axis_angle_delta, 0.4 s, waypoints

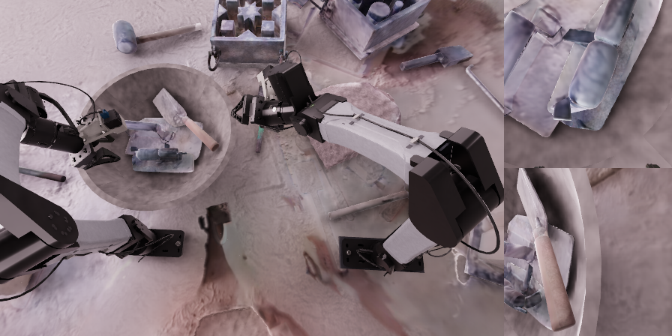R 330 55 148, 24 70 -68, 15 -71 -68, 79. L 220 387 160, 13 -37 -92, -89 -46 6, 55. Camera 19 12 762, 27 3 -96, 5 -100 -2

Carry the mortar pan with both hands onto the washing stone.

right position: 0.0 0.0 0.0; gripper: 8.0
left position: -0.3 5.3 1.3; rotation: -0.44 0.15 0.89 28.7; gripper: 5.6
